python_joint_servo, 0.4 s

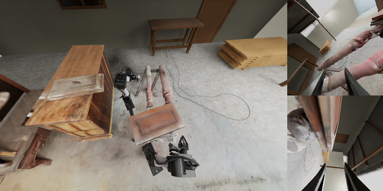R joints -29 108 18 72 -83 -113, 305 -287 838, 58 81 -3, -8 10 99, 40. L joints 61 77 27 23 83 67, 269 446 923, 92 -38 -6, -33 -68 -65, 46. Camera -45 -250 1667, 23 51 -83, 91 -42 0
right.servo_j([-0.505, 1.876, 0.320, 1.254, -1.444, -1.979])
right.gripper.move(0.040)
left.servo_j([1.058, 1.339, 0.464, 0.409, 1.444, 1.172])
left.gripper.move(0.046)

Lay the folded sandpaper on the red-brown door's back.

right.gripper.move(0.041)
left.servo_j([1.390, 1.207, 0.686, 0.032, 1.317, 0.910])
left.gripper.move(0.051)
